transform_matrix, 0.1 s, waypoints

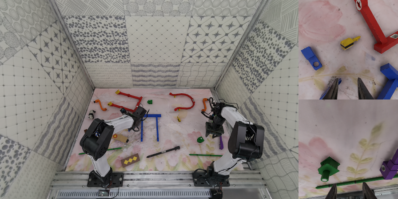R 238 -354 68, -20 5 -98, -26 -97 1, 40. L 354 189 49, 49 29 -82, 66 -73 14, 32. Camera -118 57 881, 64 -1 -77, 0 -100 0
right matrix: 0.944 -0.261 -0.201 0.238 -0.257 -0.965 0.046 -0.354 -0.206 0.008 -0.979 0.068; gripper: 0.040
left matrix: 0.563 0.665 0.492 0.354 0.617 -0.733 0.286 0.189 0.551 0.142 -0.823 0.049; gripper: 0.032

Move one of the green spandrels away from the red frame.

right matrix: 0.953 -0.204 -0.222 0.218 -0.197 -0.979 0.053 -0.378 -0.228 -0.007 -0.974 0.070; gripper: 0.042
left matrix: 0.571 0.564 0.596 0.385 0.532 -0.807 0.255 0.166 0.625 0.171 -0.762 0.059; gripper: 0.037
